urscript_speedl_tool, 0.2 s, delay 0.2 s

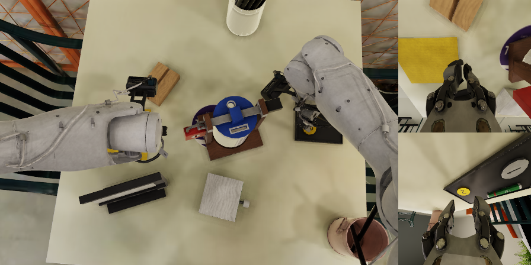R 291 870 232, 25 94 -23, 67 0 75, 42. L -121 874 215, 1 96 26, 100 0 -5, 0. Camera 915, 0 97 23, 100 0 0

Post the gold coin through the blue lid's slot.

speedl(in_tool([0.015, -0.007, 0.035, 0.01, 0.01, 0.00]), a=5) # right
rq_move(164) # right
speedl(in_tool([0.000, 0.000, 0.000, 0.00, 0.00, 0.00]), a=5) # left
rq_move(255) # left
